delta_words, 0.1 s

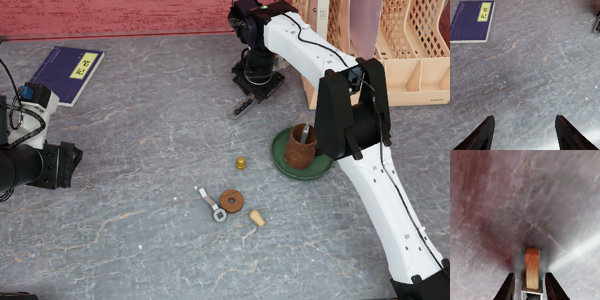R 68 698 628, -3 99 16, 73 14 -67, 31. L -275 550 368, 14 72 67, 98 0 -20, 64. Camera 714, 0 83 56, 100 0 0

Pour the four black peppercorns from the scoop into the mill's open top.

R down 1 tipaway 0 close 5 L close 1
